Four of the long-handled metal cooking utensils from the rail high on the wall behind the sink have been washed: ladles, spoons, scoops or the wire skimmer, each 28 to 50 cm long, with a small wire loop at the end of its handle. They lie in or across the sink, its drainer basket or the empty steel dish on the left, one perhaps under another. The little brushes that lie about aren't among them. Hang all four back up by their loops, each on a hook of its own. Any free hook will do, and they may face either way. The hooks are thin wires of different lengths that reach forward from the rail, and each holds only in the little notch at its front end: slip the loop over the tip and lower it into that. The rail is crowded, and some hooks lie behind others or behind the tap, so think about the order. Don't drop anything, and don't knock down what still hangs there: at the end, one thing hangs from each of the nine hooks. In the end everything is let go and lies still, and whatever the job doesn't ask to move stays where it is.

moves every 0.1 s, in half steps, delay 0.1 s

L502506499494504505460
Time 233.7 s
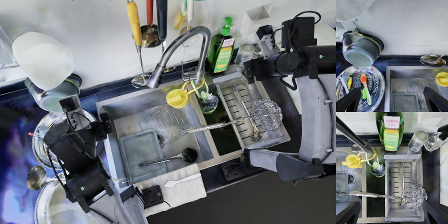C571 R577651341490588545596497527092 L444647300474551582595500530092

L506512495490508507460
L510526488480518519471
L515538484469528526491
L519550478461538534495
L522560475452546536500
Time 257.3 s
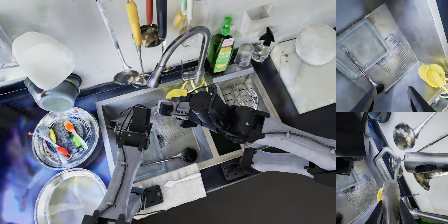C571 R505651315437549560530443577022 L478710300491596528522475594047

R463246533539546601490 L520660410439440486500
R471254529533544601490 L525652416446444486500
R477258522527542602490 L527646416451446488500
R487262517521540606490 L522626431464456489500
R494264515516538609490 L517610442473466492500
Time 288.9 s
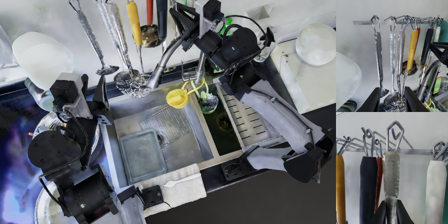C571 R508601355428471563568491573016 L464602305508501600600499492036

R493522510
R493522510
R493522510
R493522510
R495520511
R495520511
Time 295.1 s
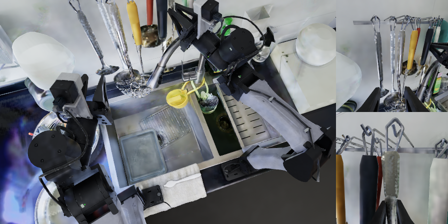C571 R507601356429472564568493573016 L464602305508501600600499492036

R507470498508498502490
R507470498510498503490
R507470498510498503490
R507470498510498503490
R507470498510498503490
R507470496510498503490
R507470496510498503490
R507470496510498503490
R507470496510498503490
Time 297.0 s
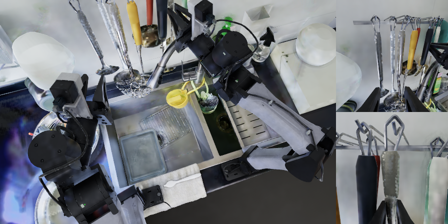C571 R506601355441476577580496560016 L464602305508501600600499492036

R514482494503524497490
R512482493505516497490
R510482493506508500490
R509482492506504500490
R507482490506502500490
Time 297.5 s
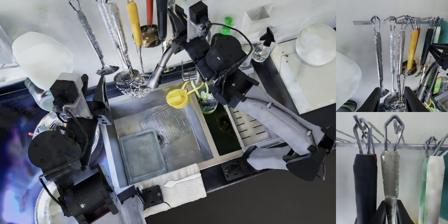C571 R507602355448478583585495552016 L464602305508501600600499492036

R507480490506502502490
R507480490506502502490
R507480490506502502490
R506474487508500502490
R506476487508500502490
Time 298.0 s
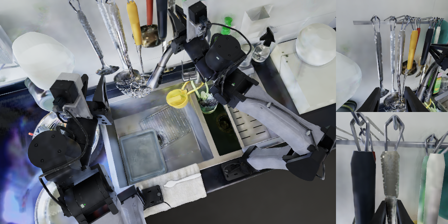C571 R507602356449479583586494551016 L464602305508501600600499492036

R508476488507500504490
R506476487507498504490
R507476490507500504490
R507476490507500504514
R507476490507498504509
R505476489507498504507
R508446481516496515500
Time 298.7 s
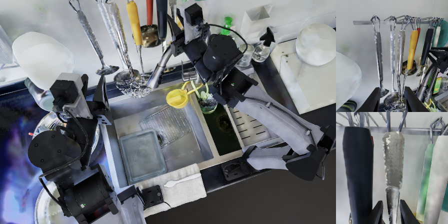C571 R507610357449490586586490550025 L464602305508501600600499492036

R510424480521496521500
R510422480523496521500
R510424480521496521500
R519424470521496521500
R526430462519496520500
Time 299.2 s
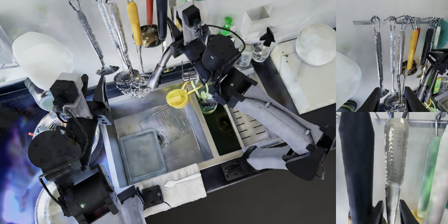C571 R507609357449488585586490550025 L464602305508501600600499492036

R540434441518496518500
R549444425514496517500
R557452412513498514509
R562456410509500511509
R557468421505502506506
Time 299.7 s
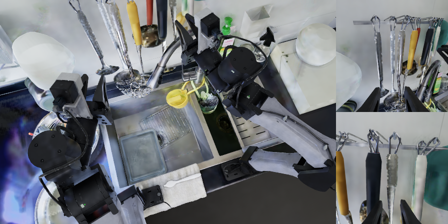C571 R515599343447478582585493552033 L464602305508501600600499492036

R551480434
R535496460
R521510479497506497500
R510516495497506495500
R502518501497504497500
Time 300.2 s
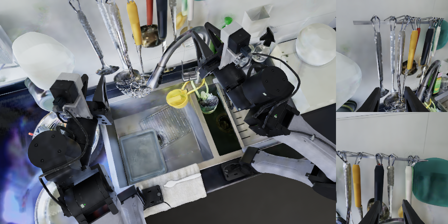C571 R522595333448476582585494552034 L464602305508501600600499492036

R503510503
R504504501
R504500499
R504500499
R504500499
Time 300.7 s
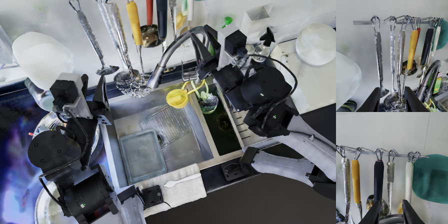C571 R522596333449478583586493551034 L464602305508501600600499492036

hold
R502494499
R502492499
R501492498
R501492498
R501494498
R502492499
R502494499
R502494499
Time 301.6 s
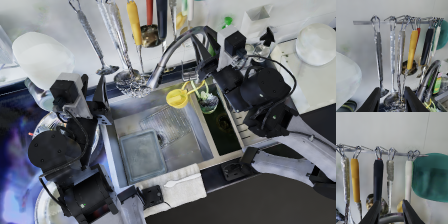C571 R522597333449478583586493551034 L464602305508501600600499492036

R502496499
R500498500
hold
hold
hold
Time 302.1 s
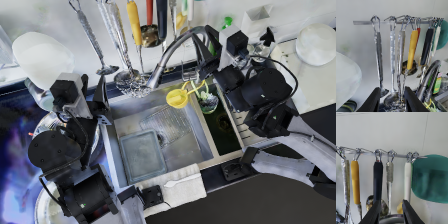C571 R523596333449476583586494551034 L464602305508501600600499492036

hold
hold
hold
hold
hold
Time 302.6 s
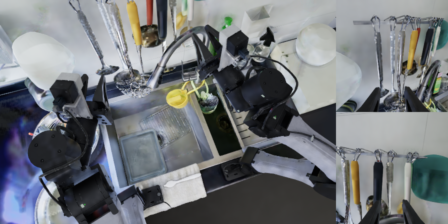C571 R523596333449476583586494551034 L464602305508501600600499492036

done
